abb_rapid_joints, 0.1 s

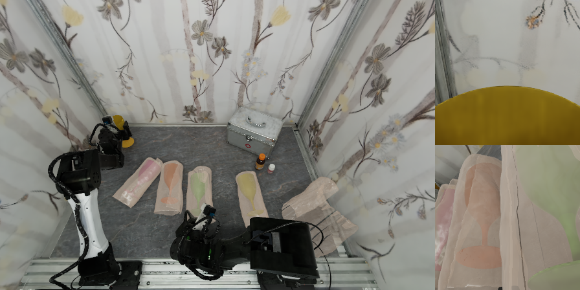R joints 84 103 38 31 57 80, 181 47 88, 89 33 -32, 1 -71 -70, 4. L joints 12 137 80 58 -2 0, 621 444 136, 97 23 -1, 23 -97 0, 81. Camera -55 -62 797, 63 -1 -78, -1 -100 0
T_ROB_R: MoveAbsJ [83.8,103.0,38.2,30.6,57.5,79.6], vmax, fine, tool0;
T_ROB_R: g_MoveTo 4.2;
T_ROB_L: MoveAbsJ [12.2,137.2,80.1,57.5,-2.4,0.0], vmax, fine, tool0;
T_ROB_L: g_MoveTo 81.0;

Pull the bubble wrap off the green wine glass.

T_ROB_R: MoveAbsJ [84.8,99.9,51.6,4.7,59.2,79.4], vmax, fine, tool0;
T_ROB_R: g_MoveTo 0.0;
T_ROB_L: MoveAbsJ [12.0,139.4,80.7,59.4,-1.6,-0.1], vmax, fine, tool0;
T_ROB_L: g_MoveTo 93.8;
